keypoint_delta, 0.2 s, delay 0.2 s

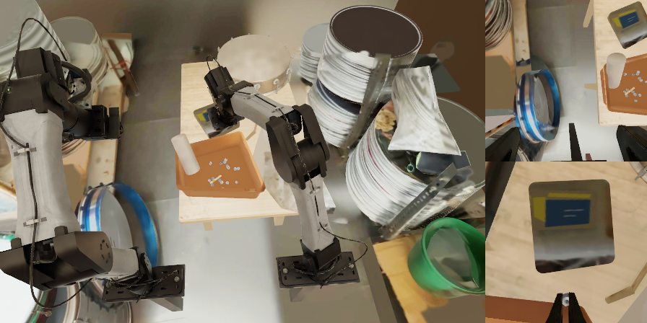R -76 737 635, -20 88 43, 91 0 41, 7. L -335 527 428, -2 88 47, 100 -2 8, 92. Camera 833, -1 84 54, 100 1 0

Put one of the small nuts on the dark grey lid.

R485544587472474524456474523 L500500500500500500500500500
